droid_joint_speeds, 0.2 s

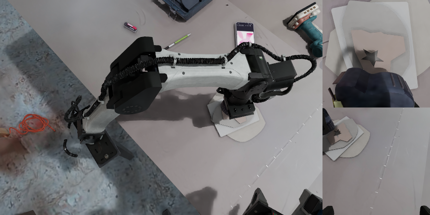R joints -12 60 47 -37 -27 -28, 294 -214 189, 66 32 -68, 44 -90 0, 94. L joints -25 125 108 -63 0 -1, 418 32 91, 15 -7 -99, -42 -91 0, 62. Camera 112 -8 699, 18 26 -95, 82 -58 0

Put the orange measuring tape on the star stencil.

[0.00, 0.00, 0.00, 0.00, 0.00, 0.00, 0.00, 0.00, 0.02, 0.02, 0.01, 0.00, 0.00, 0.41]
